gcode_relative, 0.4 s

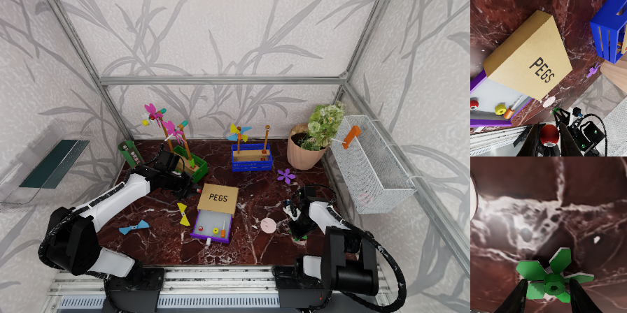R 167 -326 26, 0 0 -100, 46 -89 0, 43. L 292 91 163, 20 -61 -77, 65 -50 57, 18. Camera -134 -61 878, 65 0 -76, -1 -100 0

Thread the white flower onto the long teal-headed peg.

T1 G91 G1 X0.0 Y0.0 Z0.0 A0.0 B0.0 C0.0 S43.8
T2 G91 G1 X27.0 Y30.1 Z38.0 A-2.9 B-15.7 C-1.9 S0.0
